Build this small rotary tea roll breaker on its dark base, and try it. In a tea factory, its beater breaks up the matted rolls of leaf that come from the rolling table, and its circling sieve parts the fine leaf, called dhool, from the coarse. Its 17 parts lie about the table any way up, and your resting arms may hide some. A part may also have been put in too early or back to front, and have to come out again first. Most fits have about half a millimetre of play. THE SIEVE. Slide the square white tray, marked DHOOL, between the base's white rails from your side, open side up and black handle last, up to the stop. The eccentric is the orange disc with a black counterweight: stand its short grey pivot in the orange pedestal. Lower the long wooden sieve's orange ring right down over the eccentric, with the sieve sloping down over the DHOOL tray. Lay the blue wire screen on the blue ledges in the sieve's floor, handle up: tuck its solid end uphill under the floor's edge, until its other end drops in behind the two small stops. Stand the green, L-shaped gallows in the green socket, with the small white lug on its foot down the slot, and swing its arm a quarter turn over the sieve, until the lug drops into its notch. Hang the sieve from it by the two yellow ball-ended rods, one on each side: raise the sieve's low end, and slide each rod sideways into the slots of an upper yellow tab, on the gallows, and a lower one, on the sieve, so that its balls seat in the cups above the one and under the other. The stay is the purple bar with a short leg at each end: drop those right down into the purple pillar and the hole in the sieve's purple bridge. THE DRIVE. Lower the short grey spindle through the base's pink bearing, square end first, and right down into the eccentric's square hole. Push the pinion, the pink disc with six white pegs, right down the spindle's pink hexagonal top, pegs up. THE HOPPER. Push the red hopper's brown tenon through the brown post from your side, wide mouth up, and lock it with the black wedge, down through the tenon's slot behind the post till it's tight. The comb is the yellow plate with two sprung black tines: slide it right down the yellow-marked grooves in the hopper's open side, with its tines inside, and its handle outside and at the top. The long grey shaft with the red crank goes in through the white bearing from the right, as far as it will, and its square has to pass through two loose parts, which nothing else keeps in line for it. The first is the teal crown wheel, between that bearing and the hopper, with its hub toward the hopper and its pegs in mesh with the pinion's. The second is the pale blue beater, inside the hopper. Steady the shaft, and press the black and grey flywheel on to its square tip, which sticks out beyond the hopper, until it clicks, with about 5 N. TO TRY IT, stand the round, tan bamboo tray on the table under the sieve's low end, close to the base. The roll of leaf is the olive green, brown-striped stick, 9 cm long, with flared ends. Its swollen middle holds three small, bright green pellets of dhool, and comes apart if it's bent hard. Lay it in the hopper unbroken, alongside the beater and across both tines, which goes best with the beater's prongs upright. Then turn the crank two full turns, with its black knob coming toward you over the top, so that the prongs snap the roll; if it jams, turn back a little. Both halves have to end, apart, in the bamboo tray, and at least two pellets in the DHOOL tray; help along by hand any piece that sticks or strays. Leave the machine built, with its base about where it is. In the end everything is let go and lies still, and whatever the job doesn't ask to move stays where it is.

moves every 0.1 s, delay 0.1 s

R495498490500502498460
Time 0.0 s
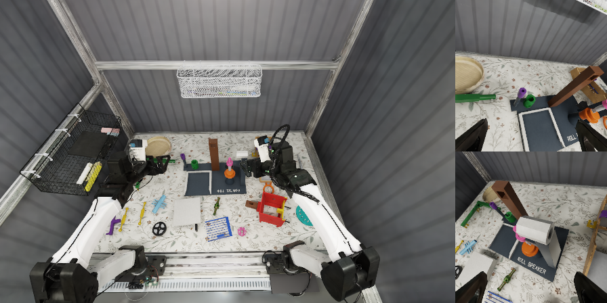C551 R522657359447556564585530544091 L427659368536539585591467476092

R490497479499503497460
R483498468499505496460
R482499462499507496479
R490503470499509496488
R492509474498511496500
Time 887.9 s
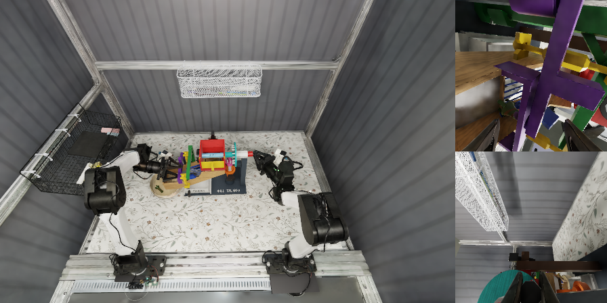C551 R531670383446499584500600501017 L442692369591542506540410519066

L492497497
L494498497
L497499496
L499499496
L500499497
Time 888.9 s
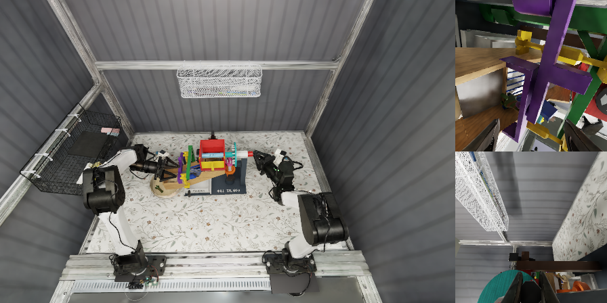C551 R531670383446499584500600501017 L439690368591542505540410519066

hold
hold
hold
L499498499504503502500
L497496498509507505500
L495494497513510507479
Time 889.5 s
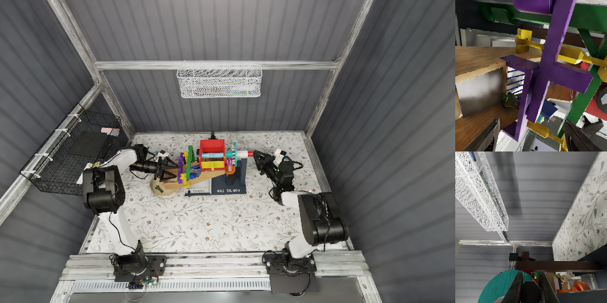C551 R531670383446499584500600501017 L439690368590543504542411515066

L494493495515512508479
L493494493516513508488
L492494492517514509500
L492495492518515509500
L492494492519516510500
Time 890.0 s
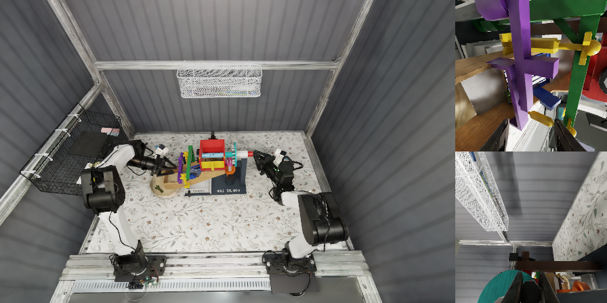C551 R531670383446499584500600501017 L436686368586551501551415489045

L493494492519516510500
L493493492519516510500
L496494492519516510477
L499494493520516510477
L502494493521516510488
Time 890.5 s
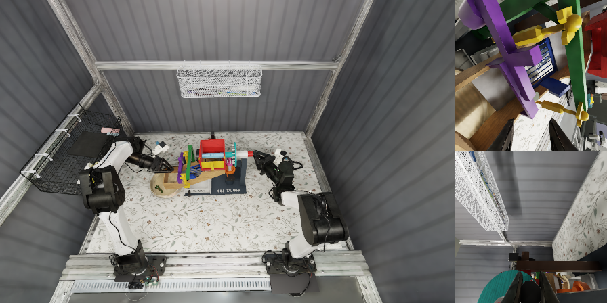C551 R531670383446499584500600501017 L433686367580560498555426462023

L504493494523516511500
L506491495525517511500
L507492496525517510500
L506495497525516510500
L506498498524516510500
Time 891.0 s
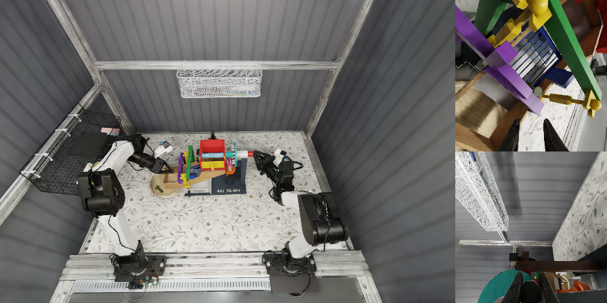C551 R531670383446499584500600501017 L435686365572569498553444436023

L506498498525516510500
L506496500526516510500
L505495500526516510500
L505495501526516510500
L505495502526516510500
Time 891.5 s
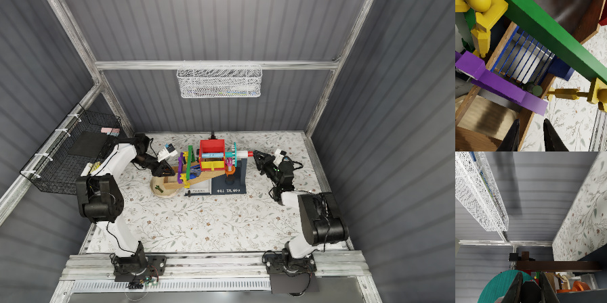C551 R531670383446499584500600501017 L436687364565576502544464418023

L506496502526516510500
L506496502526516510500
L506495503526516510500
L505494504526515510500
L505494504526515510500
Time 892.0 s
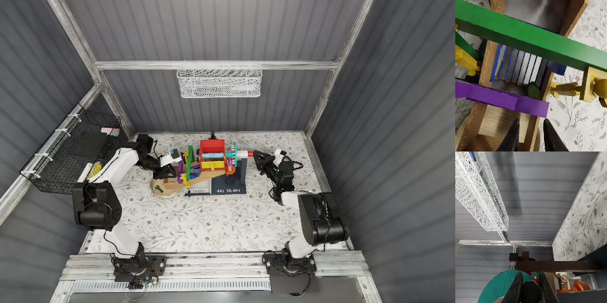C551 R531670383446499584500600501017 L438688363557581510527493404023

L504493504521511507500
L503492505515507504500
L502492506510503502500
L502493504507502501500
L503493502506501500500
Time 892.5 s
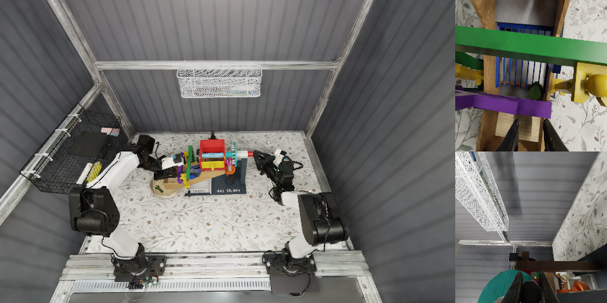C551 R531670383446499584500600501017 L438688363554583516519507402023

L503493502506501500500
L503494501505501500500
L502495501504500500500
L501498500
L500500500
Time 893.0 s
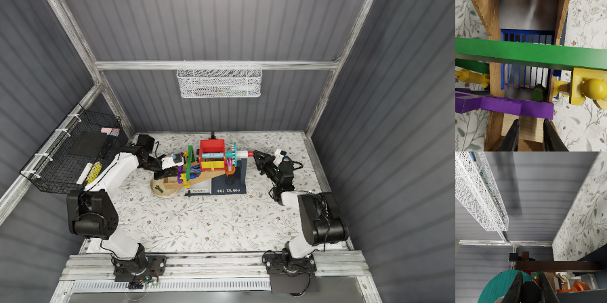C551 R531670383446499584500600501017 L439686364554582520518513402023

hold
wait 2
L507505500497501500500
L513509500496502500500
L512509501496502500500
L511513503495501501500
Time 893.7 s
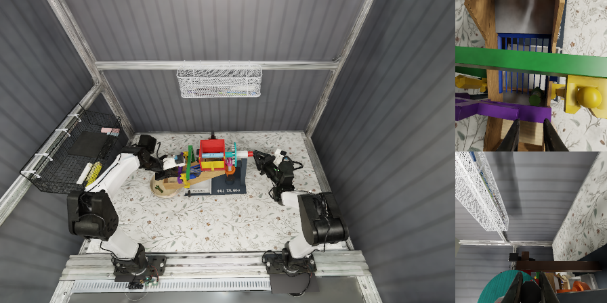C551 R531670383446499584500600501017 L441686363554582519515512402023

L509514505494500501500
L509513505495500501500
L508510506496500500500
L506509506497499500500
L505510506
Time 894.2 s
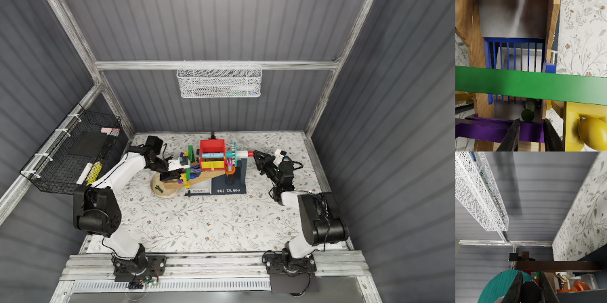C551 R531670383446499584500600501017 L445690363554583514513508401023

L505511506
L505513506
L503513504497499500500
L501513502496499500500
L501512501496499500500
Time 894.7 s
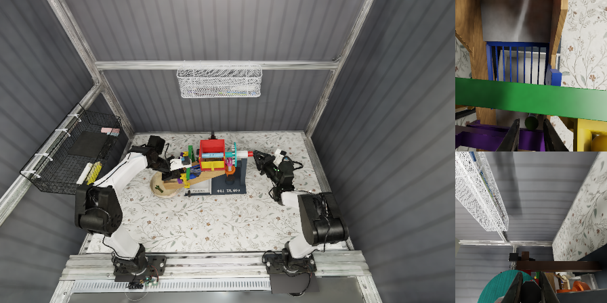C551 R531670383446499584500600501017 L447691364554583515513509401023

L501511500496499500500
L500511500496499500500
L500512500496499500500
L500510499496499500500
L500506499
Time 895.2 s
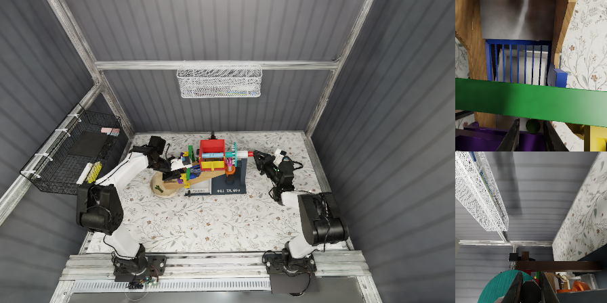C551 R531670383446499584500600501017 L447693365554583514513507401023

L500503499
L500503499
L499502499
L499502499
L500502499
L500502499
L499502499
L499502499
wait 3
L499502500
L500502500
L500502500
L500502500
L500502500500500501495
L500502500500500501495
L499502499499500501494
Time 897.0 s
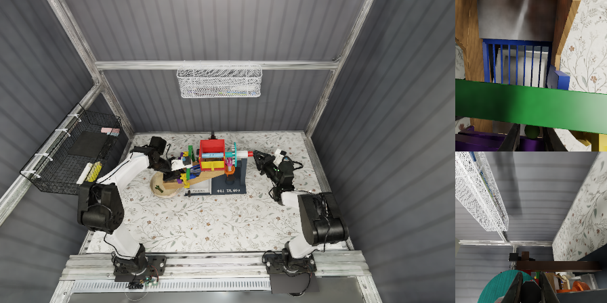C551 R531670383446499584500600501017 L447693365554583513514507401019

L499501499499500501494
L499501499499500501494
L499501498499500501494
L499501498499500501495
L499501498499500501495
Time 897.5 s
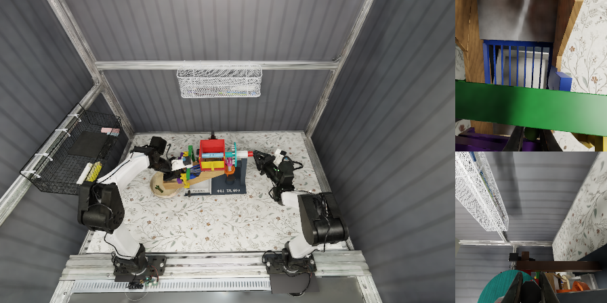C551 R531670383446499584500600501017 L447693365554583513514507401015

L499501498499500501507
L499501498
hold
L499501498
L499501498
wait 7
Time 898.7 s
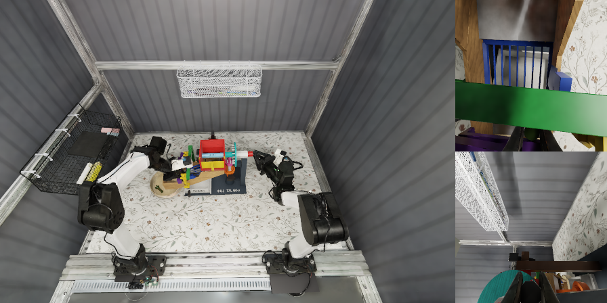C551 R531670383446499584500600501017 L447693365554583513514507401015

hold
L500498499
L500496499
L500494499
L500492499
L500490500501500499500
L500488500
L500488500
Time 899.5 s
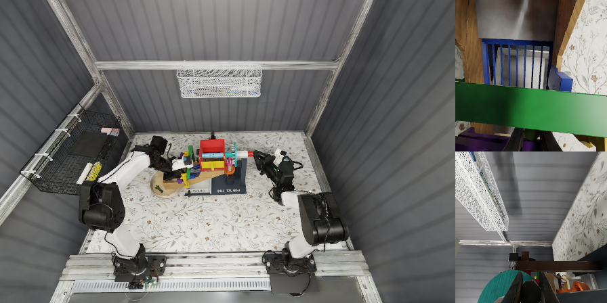C551 R531670383446499584500600501017 L447693365552584512513506401015

L500488500
L500488500501500497500
L500488500501500497500
L501489500
L501489499501500497500
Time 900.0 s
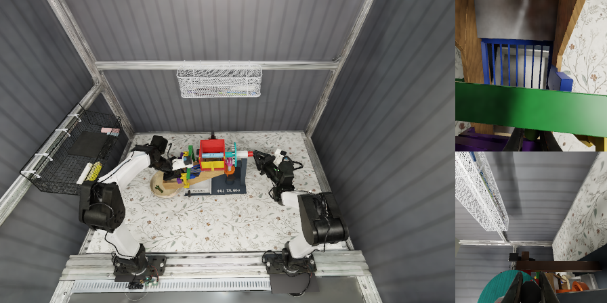C551 R531670383446499584500600501017 L447693365552585512513506401015

L501490500501500497500
L501491500502500497500
L501492500502500497500
L501493500
L501493500
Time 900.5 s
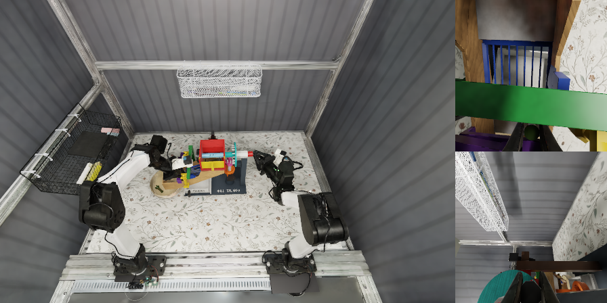C551 R531670383446499584500600501017 L447692365553584511513505401015

L501494500
L501495500
L502497500
L504501502
L504504505
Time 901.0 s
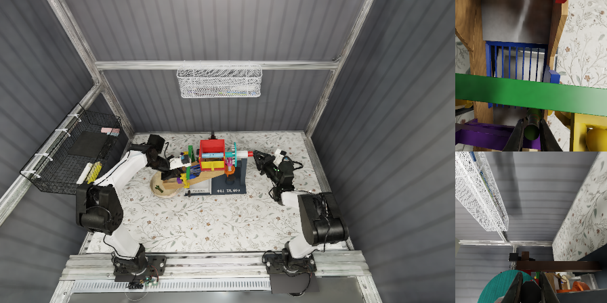C551 R531670383446499584500600501017 L446690363554584512515505401015

L503504506
L503504506
L503499505502501497500
L503494505503500494500
L503488505503500493500
L502482504503500492500
L503476503503500493500
L502470503504499494500
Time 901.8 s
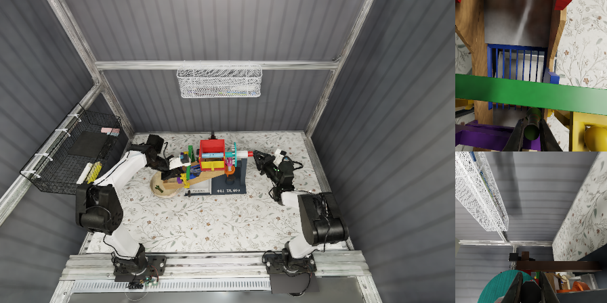C551 R531670383446499584500600501017 L447689364557581512515504401015

L500463502504496495500
L497458501503492496500
L490462501502484496500
L485468502501478496500
L479479502501473495500
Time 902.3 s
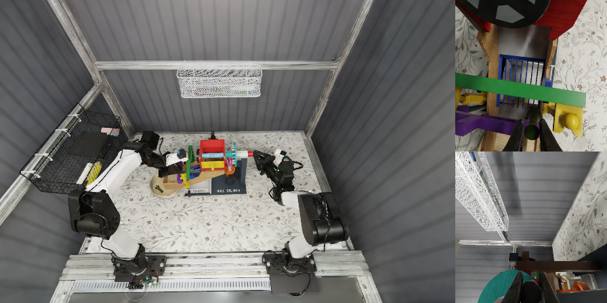C551 R531670383446499584500600501017 L446678362559578519525504403015

L476489504501471496500
L473495508501470497500
L472494513503469497500
L470494516504469497500
L468493518505468497500
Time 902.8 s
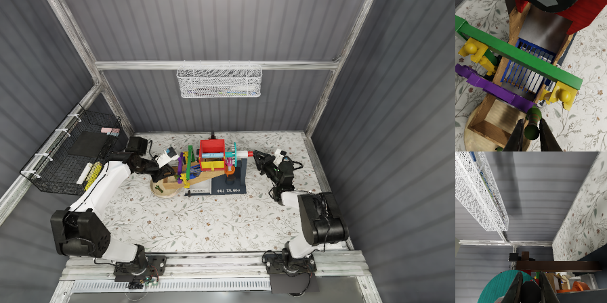C551 R531670383446499584500600501017 L438677359555577532552498415015

L463496525508468497500
L459498530510469496500
L456501537512472496500
L456501542515476496500
L458499545516479497500
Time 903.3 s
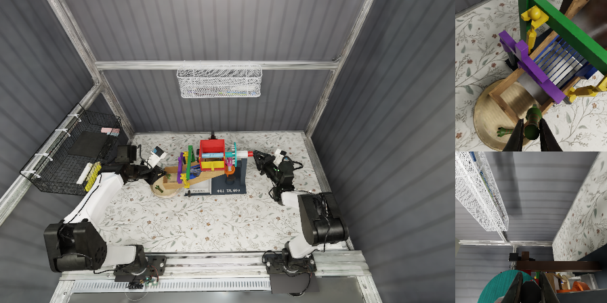C551 R531670383446499584500600501017 L426681363545574550578495437015

L460502545517481497500
L460507545517482497500
L466508539515485498500
L474512532515489498500
L481516527516492499500
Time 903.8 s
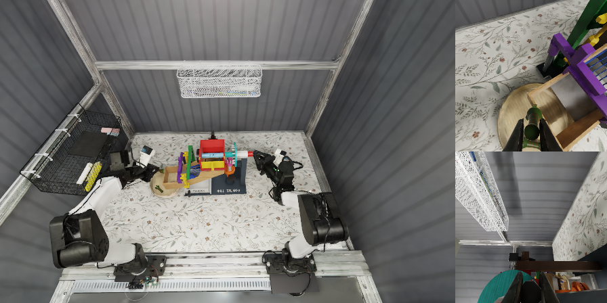C551 R531670383446499584500600501017 L414687373537566566589496454015

L486526521514494499500
L489524520515496499500
L491507521515497500500
L491501521516498500500
L491499520516498501500
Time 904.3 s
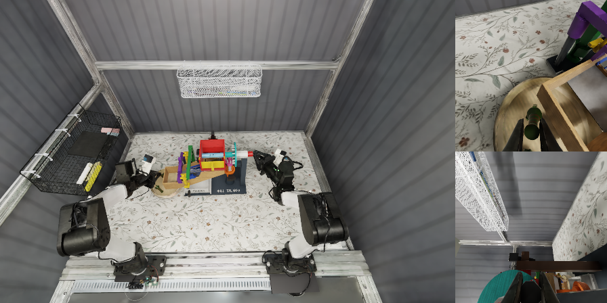C551 R531670383446499584500600501017 L411702374536561571591495458015

L492504517514498500500
L492503514511498500500
L492498515510498501500
L492495515510498501500
L493498513509498501500
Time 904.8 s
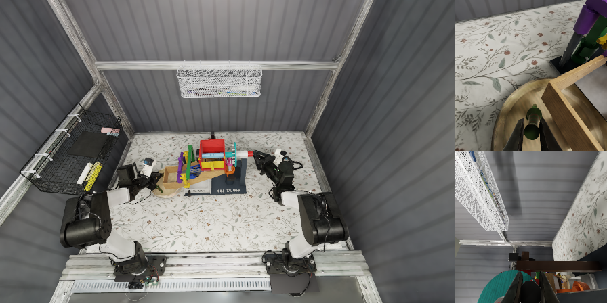C551 R531670383446499584500600501017 L411706376537556574590497458015

L493500511507498501500
L493500510507497501500
L493499511507497501500
L493501510506497501500
L493500510506498501500
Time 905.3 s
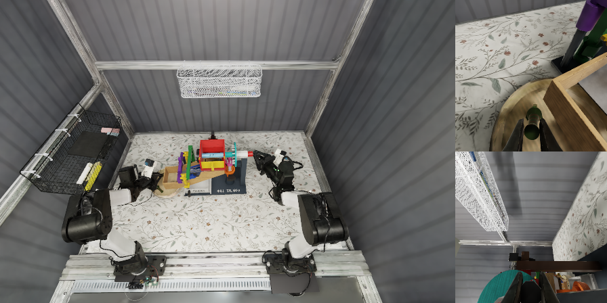C551 R531670383446499584500600501017 L411709376537554576590498458015

L493498510506498501500
L493498508505497501500
L493498507504497501500
L493498507504497501500
L493497507504497501500
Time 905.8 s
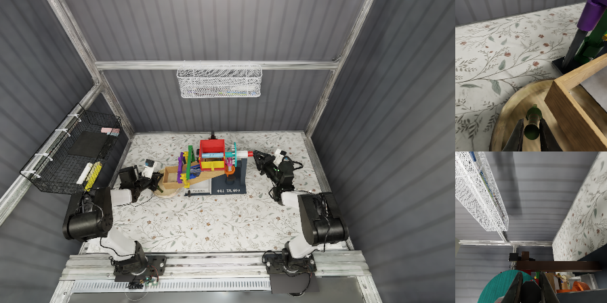C551 R531670383446499584500600501017 L411709377537552577590498457015

L493497506503497501500
L494497505502498502500
L496497504
L497498503
L498498503
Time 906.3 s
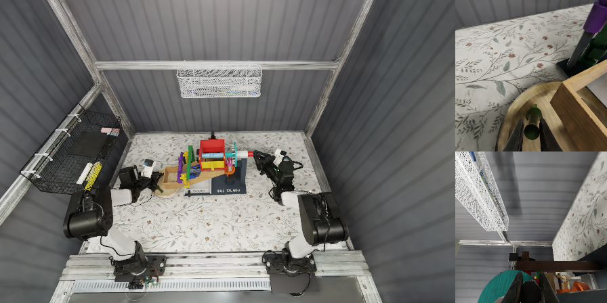C551 R531670383446499584500600501017 L410709378535551578591500459015

L499498502
L499498502
L500498502
L500498502
L500498502
L500498501
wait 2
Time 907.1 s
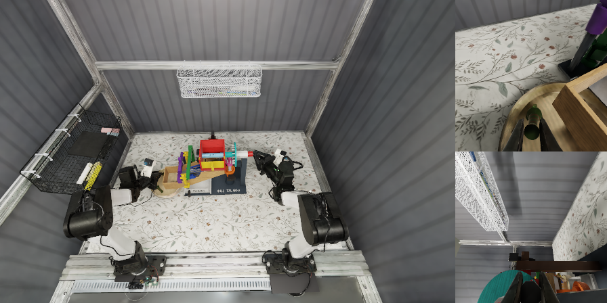C551 R531670383446499584500600501017 L409709379535551579591500460015

hold
L500502499
L499505497
L499505497
L498507495
L499508492
L500508491
L502508491
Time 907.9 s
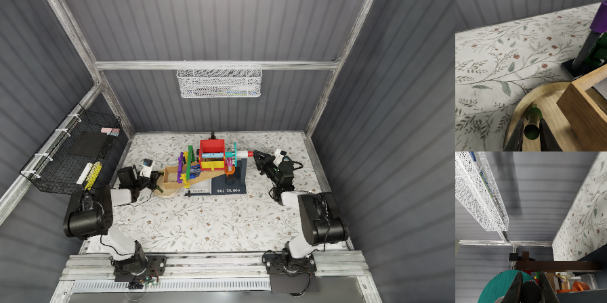C551 R531670383446499584500600501017 L408709379533550580592502460015

L503507493
L503507493
L503507493
L503507493
L503507494
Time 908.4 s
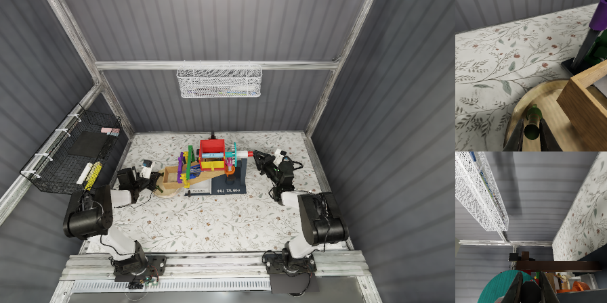C551 R531670383446499584500600501017 L408710378534549580592503460015

L503507495
L503506496497500498500
L503506496497500498500
L502506496497500498500
L502506496497500498500
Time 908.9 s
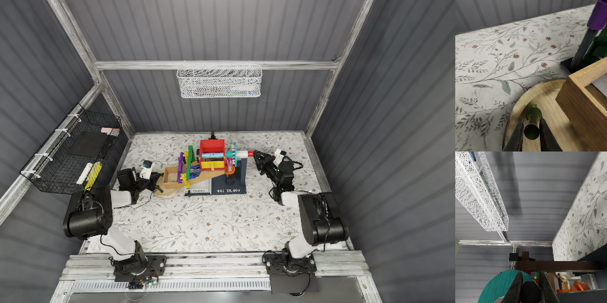C551 R531670383446499584500600501017 L408710378534549580591503460015

L502506496497500499500
L502506497
L501506497
L500505497
L500504497
L500504498
L500504498
L500504498
L500504498
L500504498
L501504498
L500504498
L500504498
L500504498
R500499500500500500521 L500504498498500499515
R500500500500500500521 L500504498498500499515
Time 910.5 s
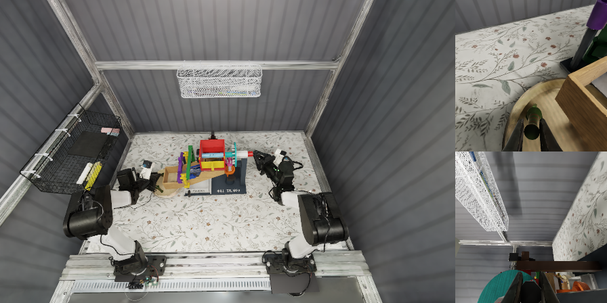C551 R531671383446500584500600500019 L408711376535551579591500459019

R500499500500500500516 L500498501501500500510
R500493499503500501500 L496481512509499502500
R500490499504500501500 L496481512509499502500
R500489499504501501500 L496482511508499502500
R500489500504501501500 L497482511508500502500
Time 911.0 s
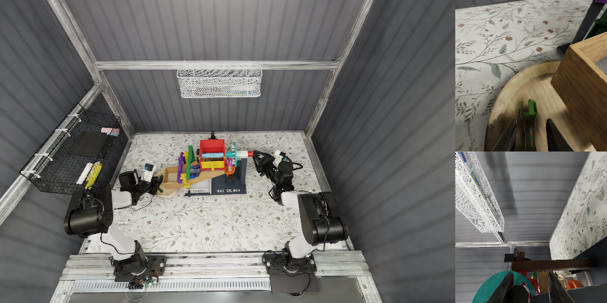C551 R531673383446503584500600497036 L409715374536555576591496460029

R500490499504500501500 L497483510508500503500
R499491499504500501500 L497484509507500502500
R499493499 L497486508506500502500
R499496499 L498489506505500502500
R499498499 L499492505503500501500
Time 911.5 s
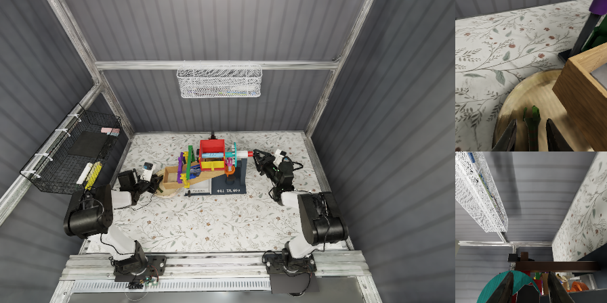C551 R531671383446499584500600500036 L408713376535552578592499460029

L499496503
L500498502
hold
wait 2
R505500492 L498492494
R511500485 L496482488
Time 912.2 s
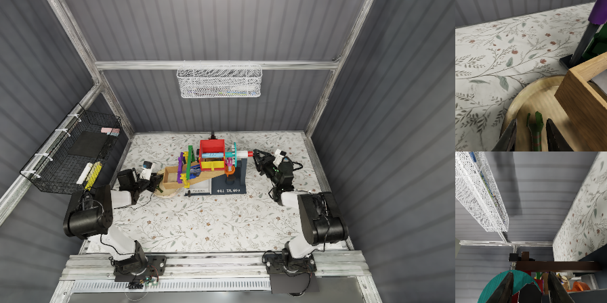C551 R531671382446499584499600501036 L408711377534550579592500460029

R516500477 L494473480
R519499475 L494471474
R519501473 L501482463494502499500
R517503472 L509493455491503499500
R513505475498497499500 L513504455489503499500
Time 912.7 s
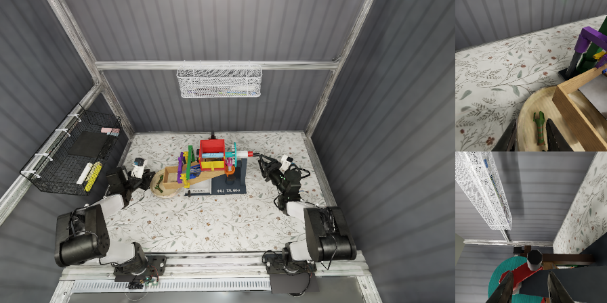C551 R538669372449497586499600503036 L405693370531545583592506462029

R513506473497497499500 L515511451487503498500
R513507471496497499500 L515515452487502498500
R513510471495497499500 L515515453487502498500
R508510479495496499500 L512517463488502498500
R502512489495496500500 L510518469488502498500
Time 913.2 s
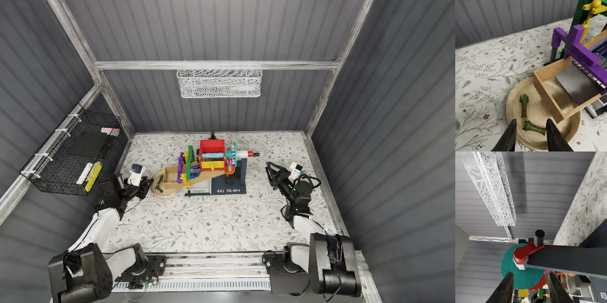C551 R544667362449495586500600505036 L409689357532549582592506461029

R498514496494496500500 L509521472488501498500
R498513499494497500500 L508518473490501498500
R499510500495498500500 L507516475491501499500
R500509500496498500500 L506517479491501499500
R500508501497499500500 L505518481491501499500
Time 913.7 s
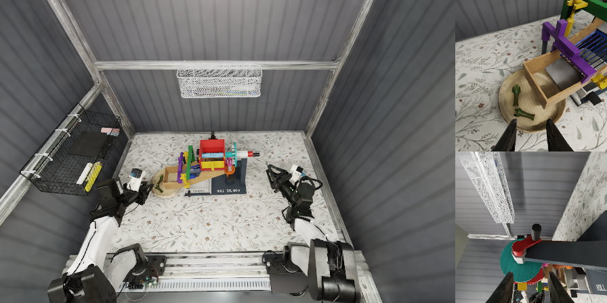C551 R543669360447497585500600503036 L411688350532552579592504460029

R501507501497499500500 L505517482492501499500
R501506501 L504516483493500499500
R501503501 L504515483493500499500
L503517486493500499500
L502518489493501499500
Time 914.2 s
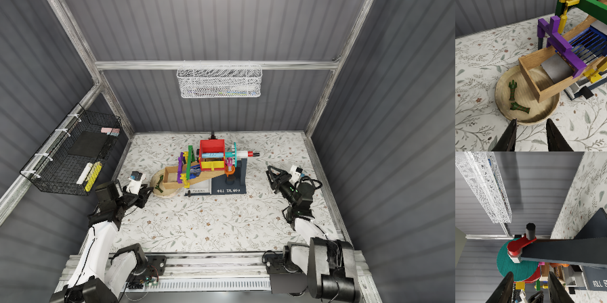C551 R544671360446500584500600500036 L412687346532553578592504460029

L502518492493501499500
R500498500 L502518493493501499500
R500498500 L502517493494501499500
R500498500 L501516494494500499500
R500498500 L501514494495500499500
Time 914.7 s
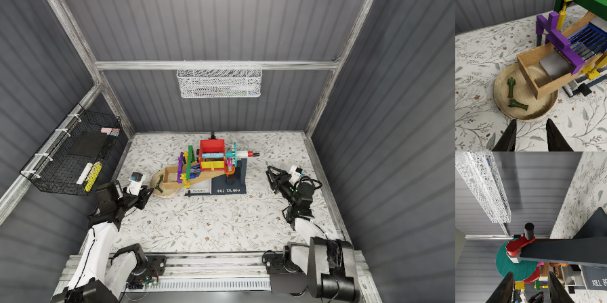C551 R544671360446500584499600500036 L412689345533555577591502460029

R500498500 L501510496496500499500
R500498500 L500505498
hold
hold
hold
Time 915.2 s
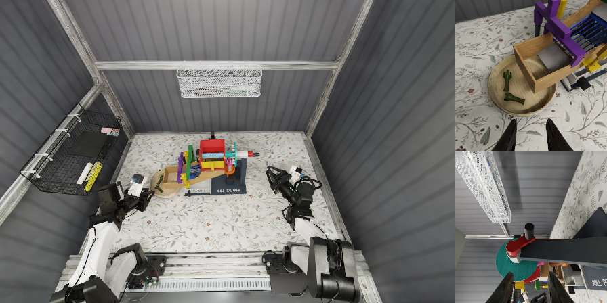C551 R544671360446500584499600500036 L413692344533558574591500459029

R500498500
hold
hold
hold
hold
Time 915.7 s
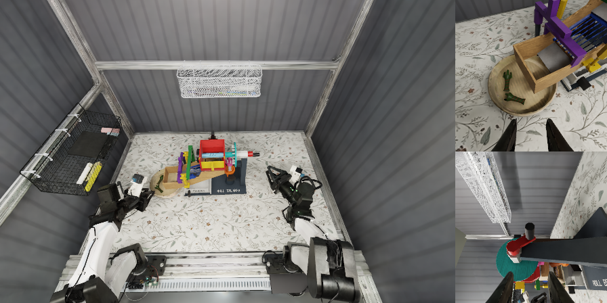C551 R544671360446500584500600500036 L412692344533558574591500460029

hold
hold
hold
hold
hold
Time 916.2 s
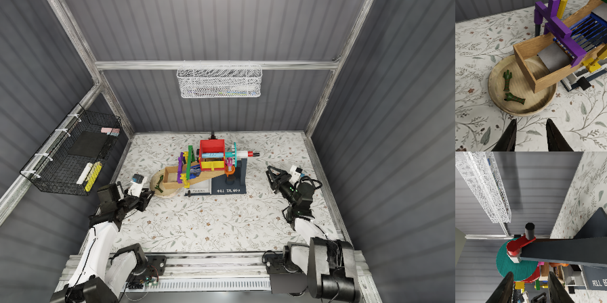C551 R544671360446500584500600500036 L412692344533558575591500460029

done
